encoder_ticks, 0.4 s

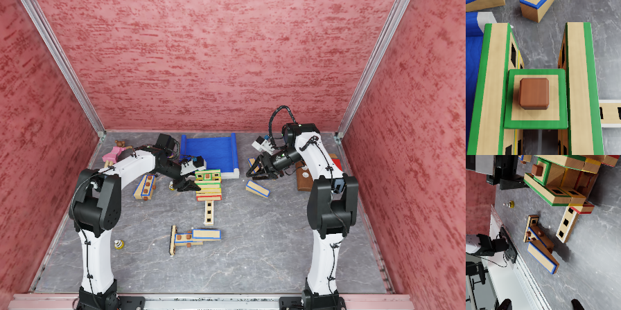R joints 6 118 108 -85 -55 -18, 363 -130 192, -15 81 -57, 28 -52 -81, 41. L joints -15 121 90 -41 44 64, 411 69 82, 3 -72 -69, -100 -5 0, 62. Camera -126 -62 893, 64 0 -77, 0 -100 0
2114,3396,3273,1076,1423,1840,41,1872,3427,3076,1583,2552,2778,62

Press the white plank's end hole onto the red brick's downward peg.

2114,3396,3273,1076,1423,1840,42,1872,3428,3075,1587,2554,2776,28
